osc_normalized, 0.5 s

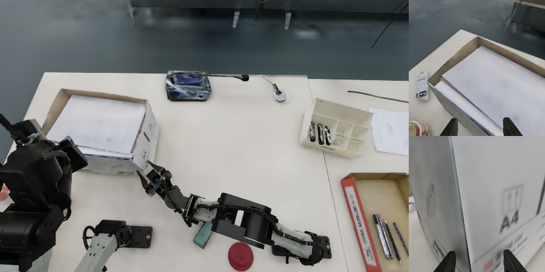R 228 250 99, 65 76 3, 76 -65 -4, 46. L 218 390 354, 74 47 -48, 54 -84 0, 43. Camera 58 26 835, 38 2 -92, 5 -100 0

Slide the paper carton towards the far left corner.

[0.009, 0.021, -0.008, 0.000, 0.005, -0.002, 0.02, 0.000, 0.000, 0.000, 0.000, 0.000, 0.000, 0.09]
